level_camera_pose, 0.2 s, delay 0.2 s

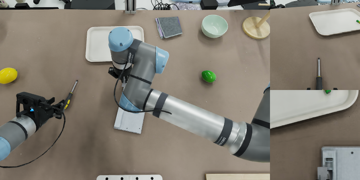R -40 746 339, 1 100 0, 98 -1 -19, 15. L -313 694 217, 18 72 67, 97 0 -26, 41. Camera 789, 1 93 36, 100 -1 0
R490686335501600500598499481015 L422674304518572567597500474041

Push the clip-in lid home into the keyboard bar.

R492686336500600501598500481000 L422674304518572567597500474042
